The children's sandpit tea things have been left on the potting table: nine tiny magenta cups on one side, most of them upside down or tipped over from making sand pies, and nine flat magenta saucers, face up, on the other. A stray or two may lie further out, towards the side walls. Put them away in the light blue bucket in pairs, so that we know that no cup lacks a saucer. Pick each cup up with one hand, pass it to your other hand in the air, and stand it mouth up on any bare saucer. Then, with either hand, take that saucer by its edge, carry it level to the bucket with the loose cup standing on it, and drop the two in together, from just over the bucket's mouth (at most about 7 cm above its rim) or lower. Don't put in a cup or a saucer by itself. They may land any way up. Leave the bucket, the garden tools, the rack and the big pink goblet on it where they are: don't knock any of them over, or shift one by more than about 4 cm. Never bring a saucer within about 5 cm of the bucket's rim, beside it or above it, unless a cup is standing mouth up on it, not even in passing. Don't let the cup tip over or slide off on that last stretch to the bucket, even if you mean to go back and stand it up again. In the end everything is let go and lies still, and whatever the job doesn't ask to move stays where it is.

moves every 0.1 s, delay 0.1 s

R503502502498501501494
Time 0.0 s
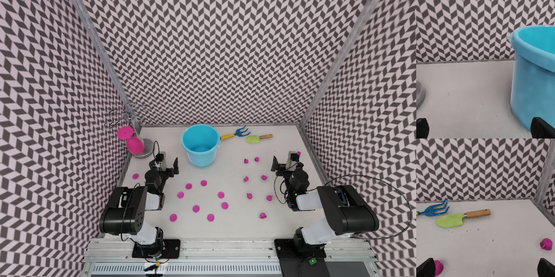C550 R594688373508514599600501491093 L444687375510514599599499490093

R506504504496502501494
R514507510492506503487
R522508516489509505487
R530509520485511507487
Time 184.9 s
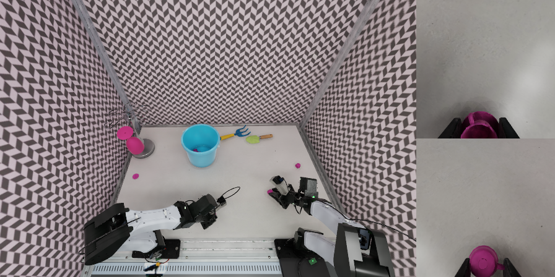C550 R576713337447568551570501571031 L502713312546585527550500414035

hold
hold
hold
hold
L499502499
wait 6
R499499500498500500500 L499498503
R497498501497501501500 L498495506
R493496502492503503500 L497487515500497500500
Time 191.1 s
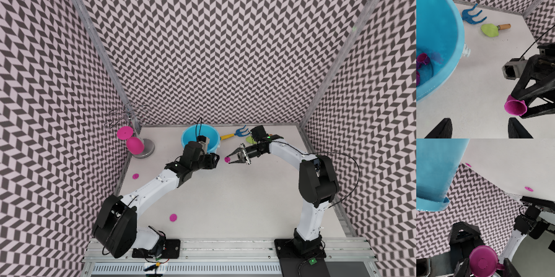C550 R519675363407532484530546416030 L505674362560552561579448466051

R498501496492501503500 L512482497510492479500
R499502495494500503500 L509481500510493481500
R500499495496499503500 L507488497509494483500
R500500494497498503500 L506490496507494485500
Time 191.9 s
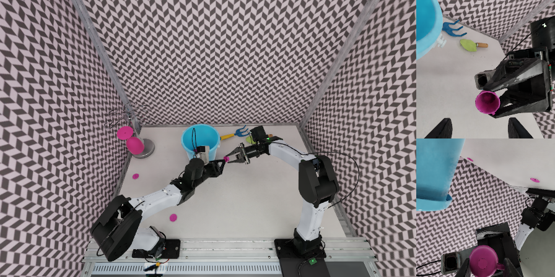C550 R519675362405528483528542414030 L511673359565530569566432468051

R501502499 L503502498504496493500
L501500499504497495500
L499498500503498496500
L498496500503498497500
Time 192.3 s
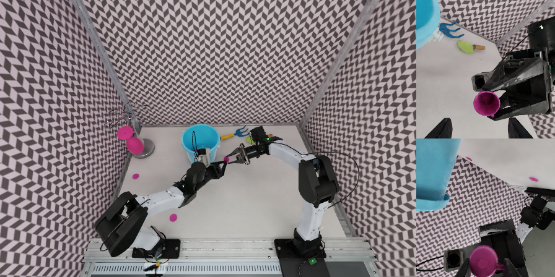C550 R519675362406528482529542414030 L513675359565527571563430468051

L497498500502498498500
L497500499
L497501499
L498501499
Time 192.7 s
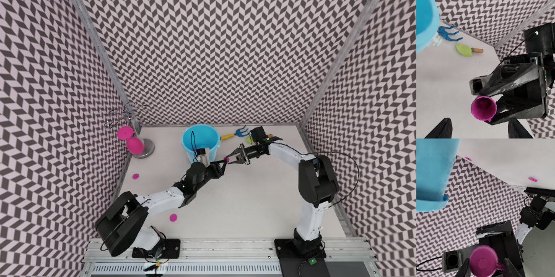C550 R519675362406528482529541414030 L512674359565525572563429468051

hold
hold
hold
hold
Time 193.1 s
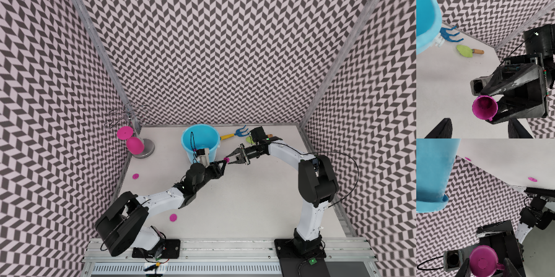C550 R519675362406528482529541414030 L512674359565524573563429468051

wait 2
L503500501
L507500503
L509501506501500500500
L510500509501499499500
L510495511502499498500
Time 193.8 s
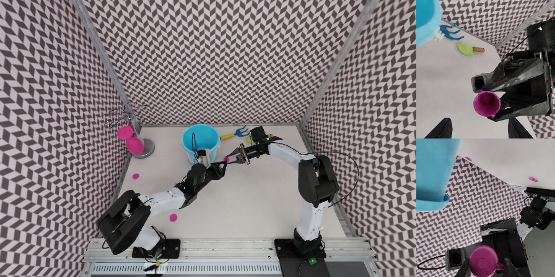C550 R519675362406528482529541414030 L514677359564526572564430469051

L510489511503499497500
L510488512503499497500
L508490510503499497500
L507492509502499498500
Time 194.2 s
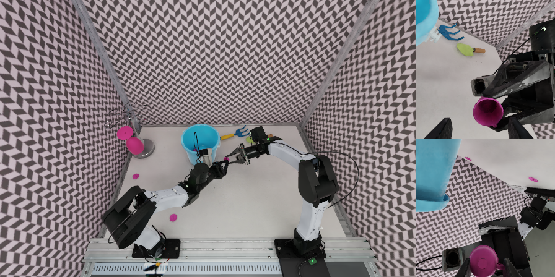C550 R519675362406528482529541414030 L516677361564525573563429468051

L506493508
L506492507
L505492506
L504492505501500498494
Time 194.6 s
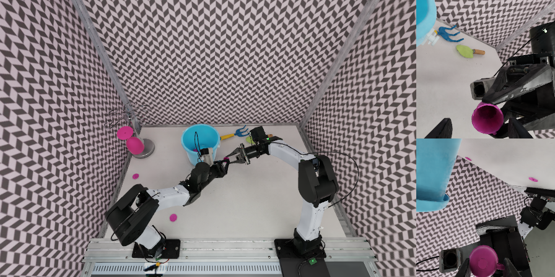C550 R519675362406528482529541414030 L516677362564524573563429468051

L504492505501500498494
L504492505501500498487
L504493505502500498487
L503494504501500499490
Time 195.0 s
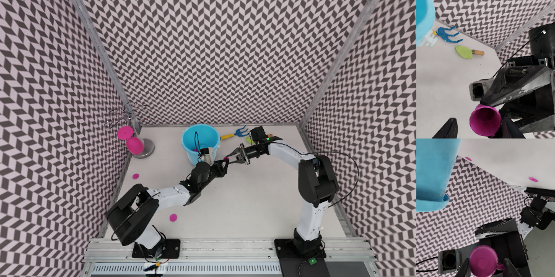C550 R519675362406528482529541414030 L517676363564523573562429468035

L501497502
hold
hold
L499502500
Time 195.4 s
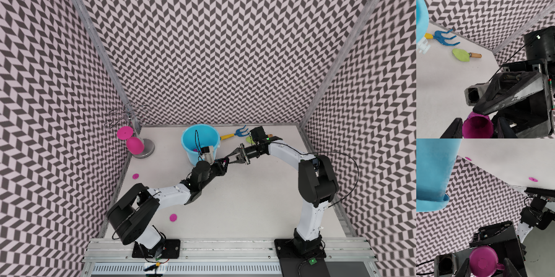C550 R519675362406528482529541414030 L518674363564522574562429467032

L499502500500500500494
L499502500500500500494
L500502499500500500489
L500501499500500500491
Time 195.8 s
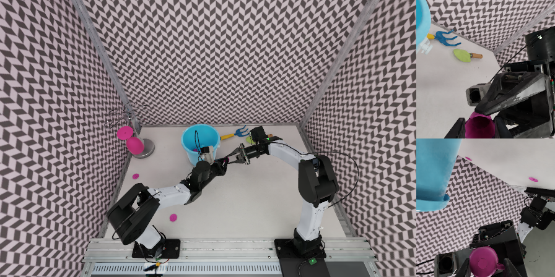C550 R519675362406528482529542414030 L517675363563522574562429468026

L500501499500501500493
L500501499500500500494
L500501499500500500494
L501501499500501500504
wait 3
R500500500500501500515
R500500500500501500515
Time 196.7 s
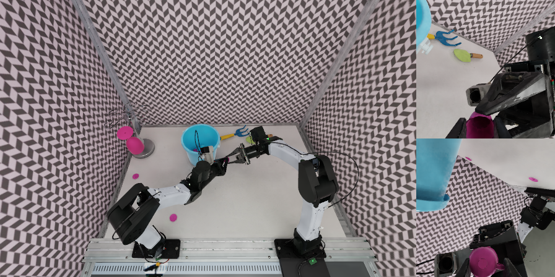C550 R519675362406528482529541414034 L517675363564522574562429468025

R500500499500500500510
R500501498
R501501497 L498502500
R501501498 L498502500
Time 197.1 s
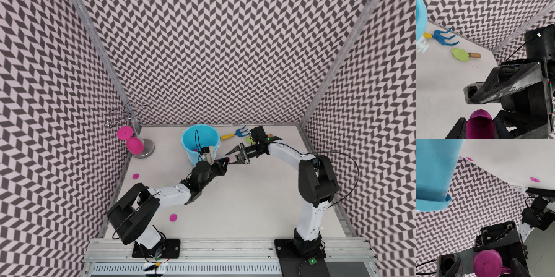C550 R518675363405527482528542414044 L518675363565522573561428467025

R504500498 L497502500
R506499499 L496502499
R511497500 L494502499
R516495502 L492501498
R525495506502500497500 L484501492499498502500
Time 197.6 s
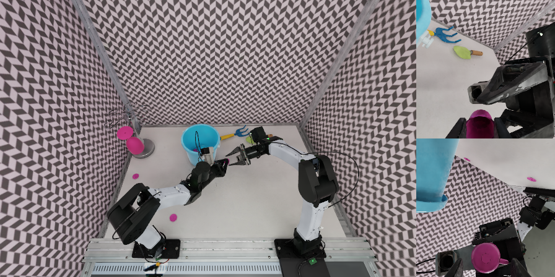C550 R521675362406529482529540413044 L517677362565524573562429468025

R530498508503500494500 L477500487497496503500
R534505506504500489500 L471502479495493506500
R536511502505500485500 L468506474492491509500
R535514499505499484500 L467514474489490511500
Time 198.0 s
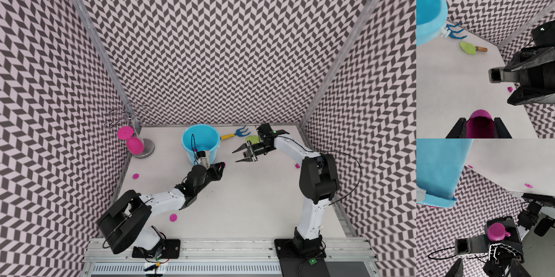C550 R530675365408536486530543415044 L510677357561528574566430472025

R535515500506499482500 L467522471486489513500
R536515501507499481500 L465528470485487515500
R532514501506499482500 L467529471485488515500
R534513501506499481500 L464530471485487515500
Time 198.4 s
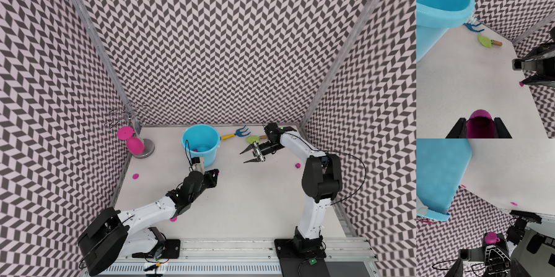C550 R540679366415552489537542417044 L503680347553541574574434484025

R535511502508499480500 L461530470485486516500
R533508503508499482500 L462528471486486516500
R535507503509499481500 L461528469486486516500
R536504503510499481500 L458528469486485517500
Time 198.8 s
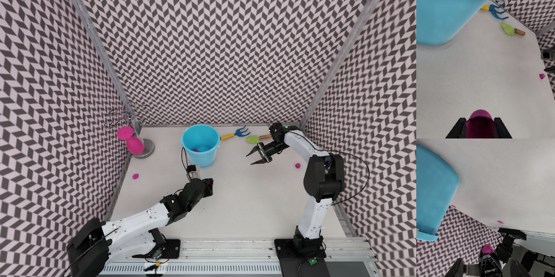C550 R548685367425565491544539419044 L497685339543554573581441496025

R535502503510500482500 L460524470487486516500
R537500502510500481500 L458521470488485516500
R538502502510500481500 L457519470488485516500
R536504501509500481500 L459514472490485515500
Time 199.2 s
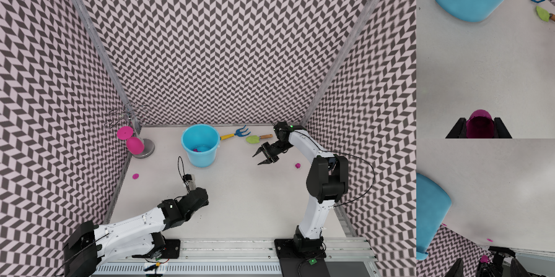C550 R559688369439579497551537422044 L488694328527570566588455512025

R538506502510500481500 L457511472490485515500
R540507504510500480500 L456511471490485515500
R538505505511499481500 L457509473491485514500
R540504507511499480500 L455510473491485515500
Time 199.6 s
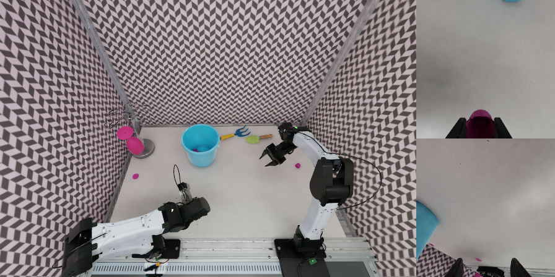C550 R570693368454589502556531424044 L480699318512580559591467525025

R541505507511500480500 L453510473491485516500
R539503507511500481500 L455509475491487516500
R541504507512500480500 L453509475490487516500
R543504509513500478500 L451511474489487517500
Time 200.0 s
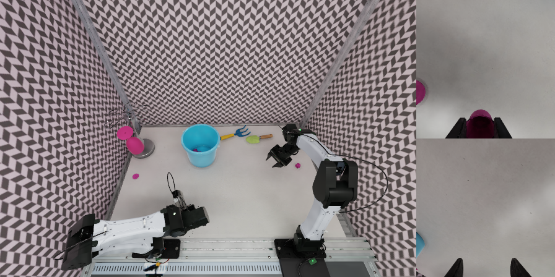C550 R580697369469595508561526426044 L471704311498586551590480537025

R539502509512500480500 L455510476489489516500
R543502511512500479500 L458510479490491515500
R533498511510500484500 L466505485493493512500
R523494509508500488500 L473502490496496511500
